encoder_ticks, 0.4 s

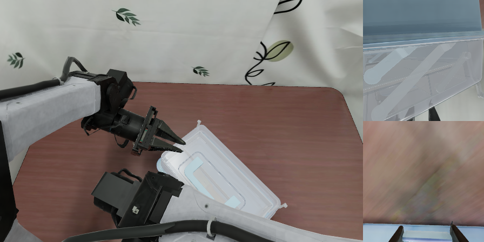R joints 68 96 64 -60 3 -66, 113 25 55, 3 -4 -100, 72 69 -1, 47. L joints -11 105 65 -59 72 -74, 260 17 134, -22 -92 -32, 95 -27 13, 13. Camera 74 3 573, 49 2 -87, 4 -100 0
2820,3144,2779,1363,2081,1302,47,1923,3238,2791,1382,2862,1203,13

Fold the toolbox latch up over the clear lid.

2789,3093,2853,1268,2082,1277,45,1918,3250,2784,1398,2820,1206,12
